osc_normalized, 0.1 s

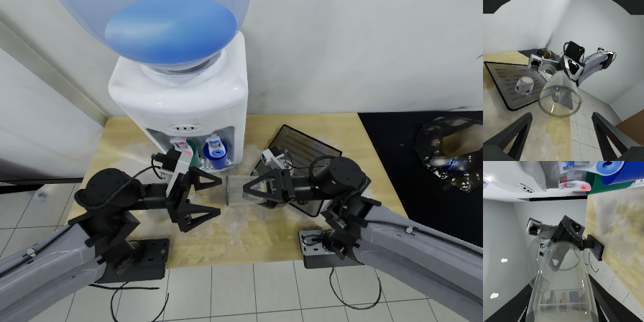R 128 -34 221, 0 100 -3, -4 -3 -100, 63. L 125 41 218, 0 -100 -3, -85 -1 52, 92. Camera 48 -3 563, 42 -5 -91, -5 -100 3

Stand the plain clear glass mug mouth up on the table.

[0.001, 0.023, -0.001, 0.005, 0.004, -0.001, 0.02, 0.000, -0.022, -0.001, -0.005, -0.003, 0.000, -1.00]
